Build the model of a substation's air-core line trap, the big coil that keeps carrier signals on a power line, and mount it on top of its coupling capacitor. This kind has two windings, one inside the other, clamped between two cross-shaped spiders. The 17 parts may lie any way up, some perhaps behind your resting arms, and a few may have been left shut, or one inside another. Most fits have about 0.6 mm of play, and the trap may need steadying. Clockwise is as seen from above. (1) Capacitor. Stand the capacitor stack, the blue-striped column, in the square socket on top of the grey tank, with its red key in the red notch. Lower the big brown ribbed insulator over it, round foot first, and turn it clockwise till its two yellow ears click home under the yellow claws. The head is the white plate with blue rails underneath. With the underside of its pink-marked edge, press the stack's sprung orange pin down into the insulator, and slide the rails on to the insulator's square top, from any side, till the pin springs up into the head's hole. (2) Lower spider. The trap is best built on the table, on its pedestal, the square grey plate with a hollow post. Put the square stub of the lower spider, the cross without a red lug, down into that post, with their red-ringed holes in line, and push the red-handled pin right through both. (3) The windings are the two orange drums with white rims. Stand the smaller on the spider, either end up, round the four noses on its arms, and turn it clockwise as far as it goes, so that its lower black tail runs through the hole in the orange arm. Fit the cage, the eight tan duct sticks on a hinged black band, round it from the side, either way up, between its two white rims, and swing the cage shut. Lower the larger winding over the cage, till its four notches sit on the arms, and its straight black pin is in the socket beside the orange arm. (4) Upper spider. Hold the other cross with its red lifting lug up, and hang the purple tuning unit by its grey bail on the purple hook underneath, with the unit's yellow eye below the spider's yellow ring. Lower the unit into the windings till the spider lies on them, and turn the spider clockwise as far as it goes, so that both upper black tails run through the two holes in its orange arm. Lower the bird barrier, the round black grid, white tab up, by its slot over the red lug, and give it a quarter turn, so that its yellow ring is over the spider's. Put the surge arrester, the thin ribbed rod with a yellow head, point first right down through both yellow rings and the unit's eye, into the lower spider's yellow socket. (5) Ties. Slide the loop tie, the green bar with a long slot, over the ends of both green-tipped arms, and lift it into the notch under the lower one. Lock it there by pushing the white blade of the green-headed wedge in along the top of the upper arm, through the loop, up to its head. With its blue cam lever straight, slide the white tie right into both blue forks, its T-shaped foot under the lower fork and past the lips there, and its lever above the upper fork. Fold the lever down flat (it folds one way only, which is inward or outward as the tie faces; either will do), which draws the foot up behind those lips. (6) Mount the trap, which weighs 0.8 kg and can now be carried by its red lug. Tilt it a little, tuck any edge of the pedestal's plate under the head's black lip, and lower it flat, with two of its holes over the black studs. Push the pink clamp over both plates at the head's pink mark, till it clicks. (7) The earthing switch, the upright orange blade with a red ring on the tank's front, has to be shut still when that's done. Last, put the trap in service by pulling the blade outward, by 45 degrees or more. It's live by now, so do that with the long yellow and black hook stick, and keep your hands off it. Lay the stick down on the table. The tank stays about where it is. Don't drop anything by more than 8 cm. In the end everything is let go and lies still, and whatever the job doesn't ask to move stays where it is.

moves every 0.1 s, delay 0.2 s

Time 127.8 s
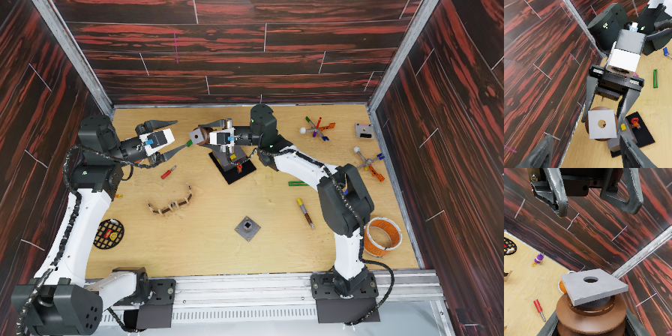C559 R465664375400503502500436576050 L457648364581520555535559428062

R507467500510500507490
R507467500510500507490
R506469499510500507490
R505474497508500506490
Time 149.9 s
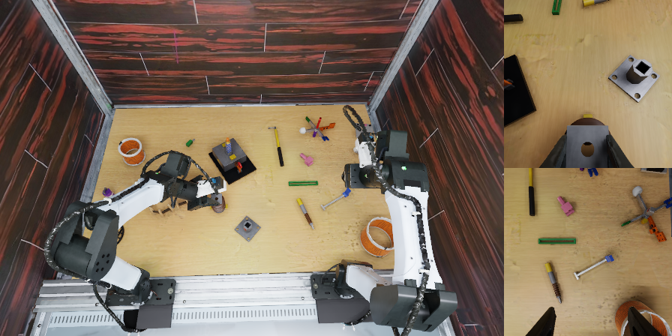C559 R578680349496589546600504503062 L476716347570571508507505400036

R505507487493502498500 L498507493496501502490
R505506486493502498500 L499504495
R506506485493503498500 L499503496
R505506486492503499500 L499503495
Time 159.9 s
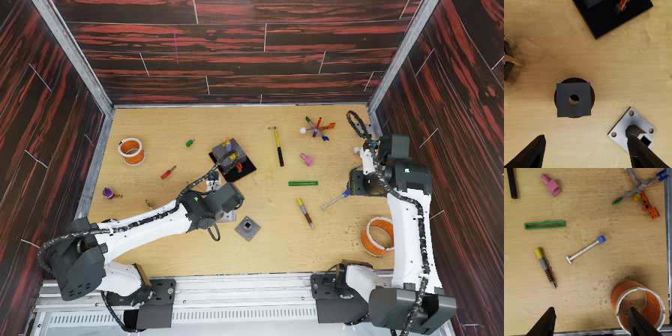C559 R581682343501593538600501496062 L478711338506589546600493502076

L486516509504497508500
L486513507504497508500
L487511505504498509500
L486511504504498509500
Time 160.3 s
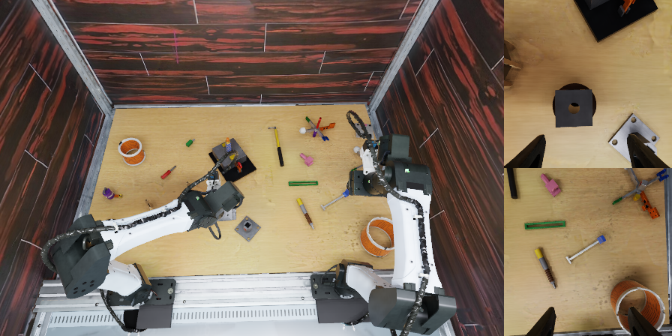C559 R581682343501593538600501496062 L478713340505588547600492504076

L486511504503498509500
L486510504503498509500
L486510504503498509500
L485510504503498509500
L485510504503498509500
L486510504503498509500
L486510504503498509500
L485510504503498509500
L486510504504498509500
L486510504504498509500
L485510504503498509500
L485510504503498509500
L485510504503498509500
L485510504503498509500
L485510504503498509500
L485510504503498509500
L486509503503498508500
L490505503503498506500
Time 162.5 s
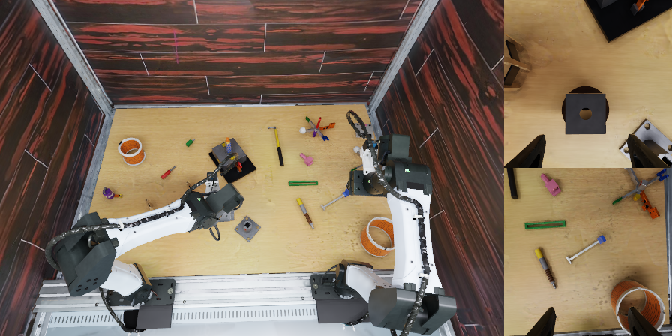C559 R581682343501593538600501496062 L475716340499588548600498505076

L498500502
L498500502
L498500501
L498508507
L498515512502499502500
L498515512502499502500
L499515511
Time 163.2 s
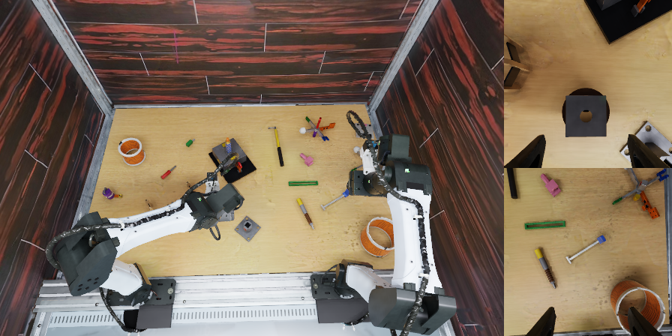C559 R581682343501593538600501496062 L475717341499588548600498506076

L501511510503501500500
L501511510
L501508508
L502506507
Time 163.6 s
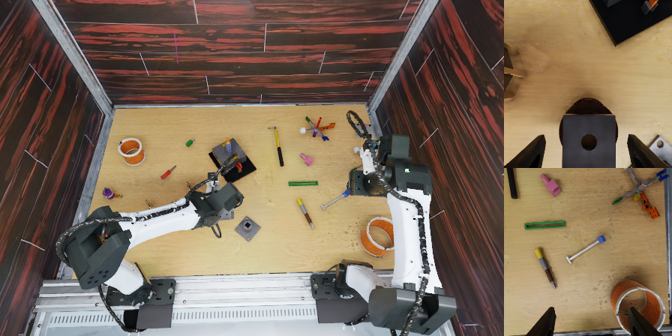C559 R581682343501593538600501496062 L474722344497587548600500506076

L501505506
L500507506
L499508505
L500508505
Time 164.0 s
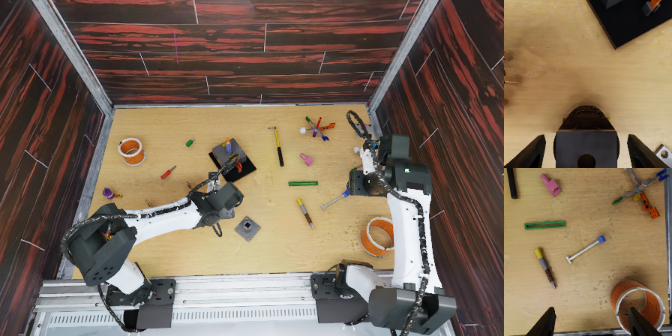C559 R581682343501593538600501496062 L474724346498587549600499506076

L501507505
L501505503
L500503502
hold
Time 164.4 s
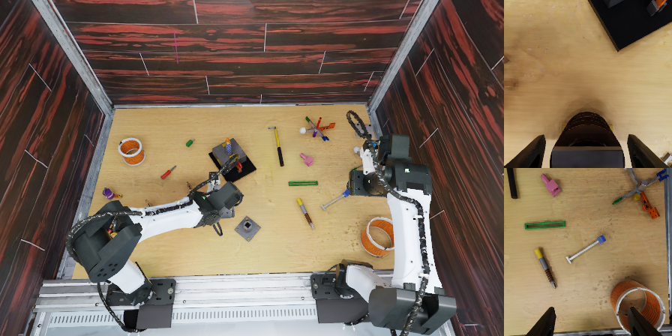C559 R581682343501593538600501496062 L474727347497587550600500506076

hold
hold
hold
L500501499500500501460
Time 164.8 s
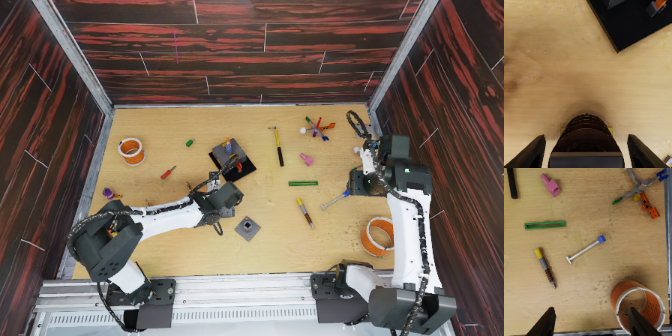C559 R581682343501593538600501496062 L474727348498587550600499506076

L500501500500500501460
L500500500500500501460
L500500500500500500460
L500500500500500500460
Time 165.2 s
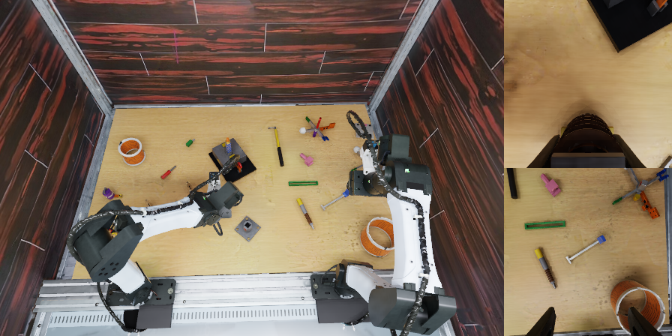C559 R581682343501593538600501496062 L474727348498587550600500506049

L500500500500500500460
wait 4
L500496500
L500491500
L500481500
L500471500
L504456506
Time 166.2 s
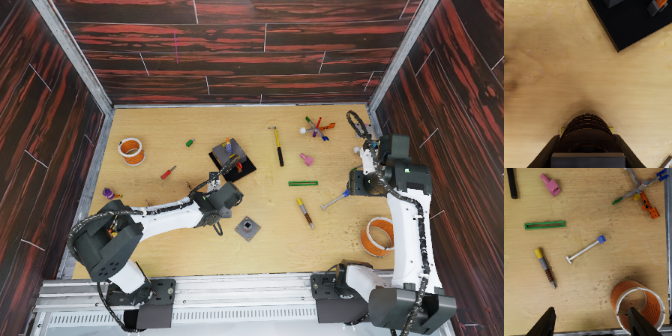C559 R581682343501593538600501496062 L474727347497587550600500506049

L510443513502501497490
L517435527503503495490
L519435535502504496490
L520439543502506496490
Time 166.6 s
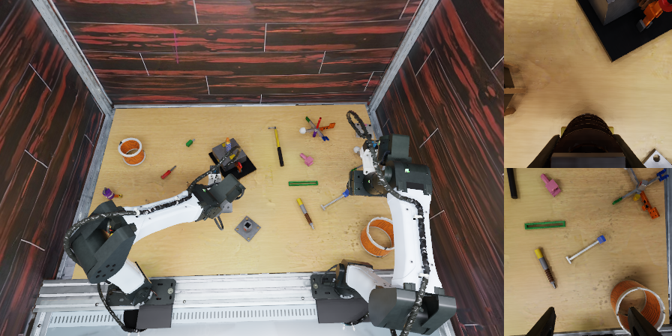C559 R581682343501593538600501496062 L475718350497587550600500505049

L520447547501508498490
L516457548500510500490
L515459550500511500490
L511463546501511500490
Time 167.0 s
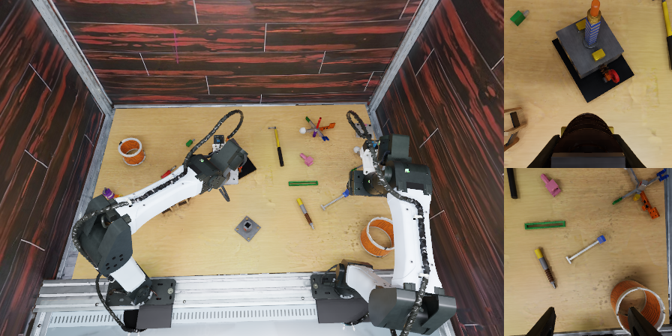C559 R581682343501593538600501496062 L481699367503584554600495503049

L509468540501510500490
L507473535501510500490
L507480523500508500490
L504483526500508500490
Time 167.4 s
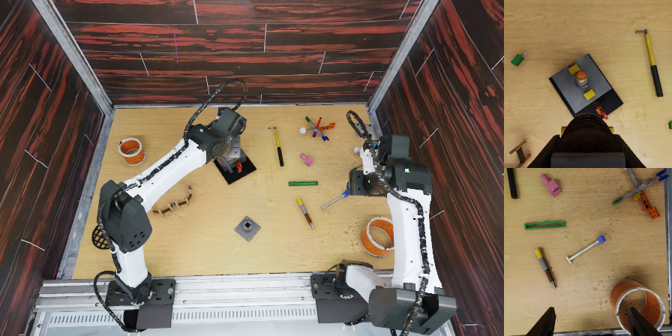C559 R581682343501593538600501496062 L483689384506583555600496496049

L502485527499508500490
L501485531500508499490
L500486525500507499490
L501494515498506500490
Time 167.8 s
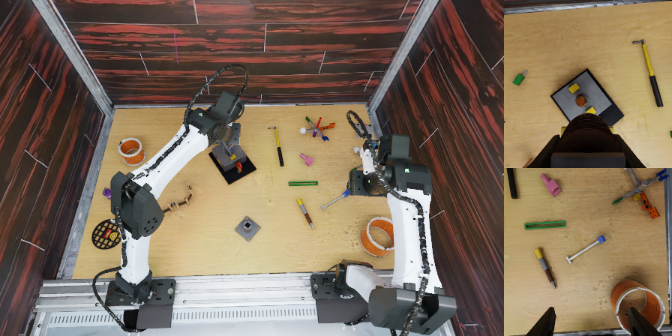C559 R581682343501593538600501496062 L483687394507584554600498491049

L504498509497506501490
L505501506496505501490
L503501505496504500490
L502498503498503499490
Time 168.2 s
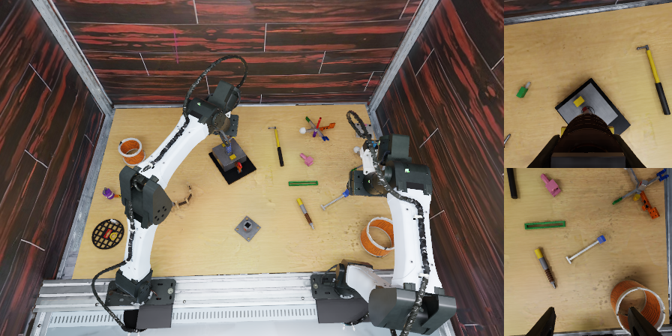C559 R581682343501593538600501496062 L481688400507585552599500487049

L502496501
L503496500501502498490
L505498500501502497490
L505500500501501497490
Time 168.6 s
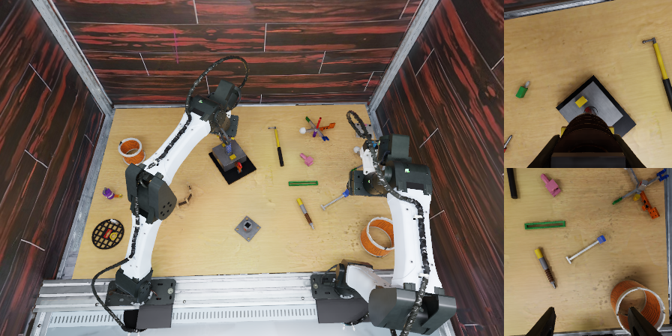C559 R581682343501593538600501496062 L481691401506587548599502485049

L506495502502501496490
L507488504504501496490
L507486504504501495490
L507486504504501495490
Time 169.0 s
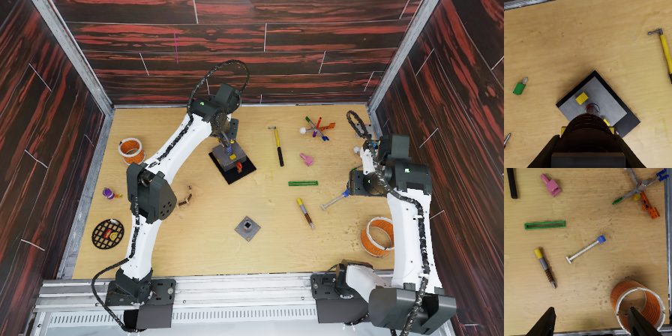C559 R581682343501593538600501496062 L480695400505589546599503485049

L506486504504501495490
L506486503504501496490
L506487503504501496490
L505487503504501496490
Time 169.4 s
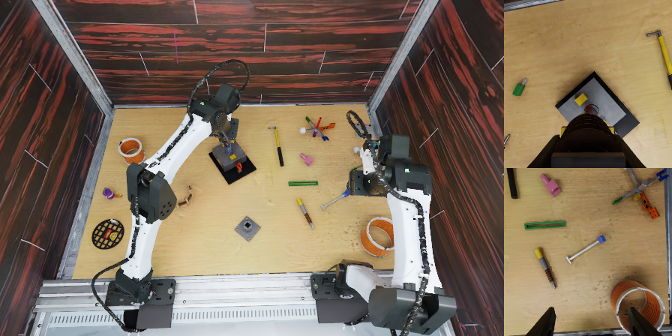C559 R581682343501593538600501496062 L481694401505589546599502485049

L505487503504501496490
L505486502504501496490
L506484503504501496490
L506483503504501496490
